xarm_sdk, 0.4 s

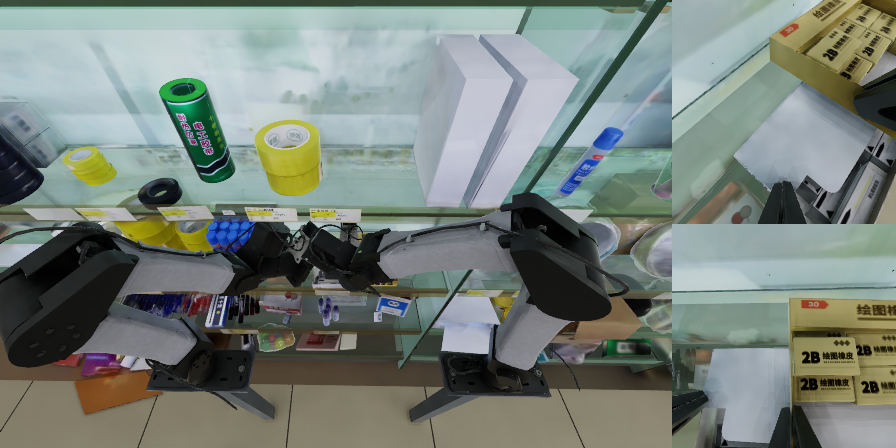R 242 4 75, 68 6 -73, 4 -100 -5, 3. L 248 84 50, 49 -59 -64, -76 -65 1, 2. Camera -140 19 656, 65 1 -76, 1 -100 0
right.set_servo_cartesian([241.8, 4.0, 74.8, -175.8, -43.0, -0.7])
right.set_gripper_position(26)
left.set_servo_cartesian([248.5, 84.2, 50.4, 179.1, -50.4, -49.1])
left.set_gripper_position(16)

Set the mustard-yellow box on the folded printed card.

right.set_servo_cartesian([234.9, 54.4, 68.9, -177.4, -42.9, -0.4])
right.set_gripper_position(3)
left.set_servo_cartesian([211.3, 145.4, 48.4, 177.8, -46.3, -45.7])
left.set_gripper_position(23)
